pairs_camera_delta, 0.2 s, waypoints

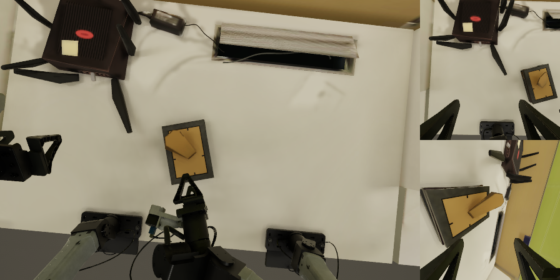R -56 118 546, -20 -81 55, -8 -55 -83, 79. L -343 -3 396, 3 -44 90, 100 9 1, 91. Camera 707, 2 -2 -100

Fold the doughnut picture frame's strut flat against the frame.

R: position x=-27 y=-66 z=+4 rotation rx=-8.8 ry=+5.5 rz=-6.6 grip=+1 | L: rotation rx=+0.0 ry=+0.0 rz=-0.1 grip=+1
